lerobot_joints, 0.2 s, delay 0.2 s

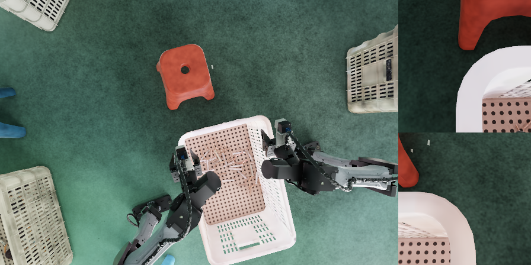R joints 66 84 90 -81 42 66, 216 -186 283, 69 -10 -72, -10 -99 3, 60. L joints -63 87 90 -68 -37 -47, 244 149 277, 68 -3 -73, -10 -99 -6, 62. Camera 351 86 985, -7 -3 -100, -34 -94 5
{"right_j1.pos": 66.5, "right_j2.pos": 84.4, "right_j3.pos": 89.6, "right_j4.pos": -80.7, "right_j5.pos": 41.9, "right_j6.pos": 66.1, "right_grip.pos": 64, "left_j1.pos": -62.7, "left_j2.pos": 87.1, "left_j3.pos": 89.6, "left_j4.pos": -67.8, "left_j5.pos": -36.8, "left_j6.pos": -47.4, "left_grip.pos": 66}

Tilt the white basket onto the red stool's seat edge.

{"right_j1.pos": 65.3, "right_j2.pos": 82.0, "right_j3.pos": 83.8, "right_j4.pos": -74.6, "right_j5.pos": 39.3, "right_j6.pos": 64.6, "right_grip.pos": 48, "left_j1.pos": -61.6, "left_j2.pos": 85.4, "left_j3.pos": 85.3, "left_j4.pos": -63.0, "left_j5.pos": -33.4, "left_j6.pos": -47.4, "left_grip.pos": 48}
